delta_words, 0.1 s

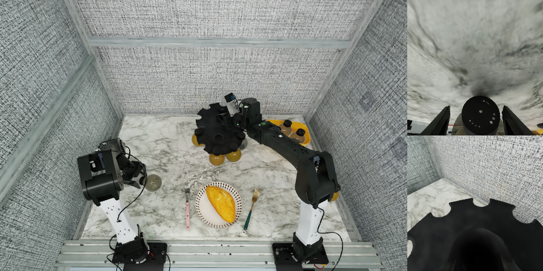R 86 636 645, -60 39 70, 76 1 65, 38. L -292 858 421, 36 93 -12, 31 0 95, 61. Camera 888, 0 77 63, 100 0 0

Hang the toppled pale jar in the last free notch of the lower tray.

R close 6 L right 2 down 2 away 3 tipaway 0 close 1
